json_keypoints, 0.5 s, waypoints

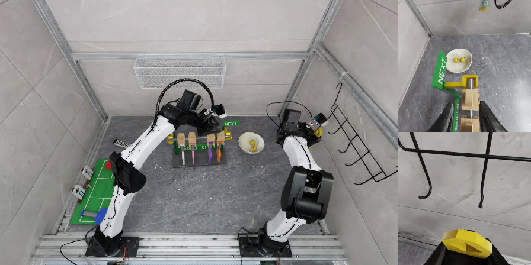R 383 -545 252, 21 -92 -34, -97 -22 1, 44. L 407 -120 280, 16 -80 -58, -99 -10 -14, 32. Camera -128 -44 890, 64 0 -77, 0 -100 0
{"right": {"points": [357.6, -434.8, 292.3, 413.8, -537.7, 251.5, 351.3, -552.1, 252.0]}, "left": {"points": [387.7, -24.8, 349.9, 381.6, -123.2, 276.7, 432.9, -117.8, 283.8]}}

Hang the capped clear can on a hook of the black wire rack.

{"right": {"points": [351.0, -443.6, 299.7, 385.3, -550.8, 256.8, 365.8, -555.2, 257.0]}, "left": {"points": [387.9, -25.1, 350.5, 382.3, -123.7, 277.6, 433.1, -118.4, 284.7]}}
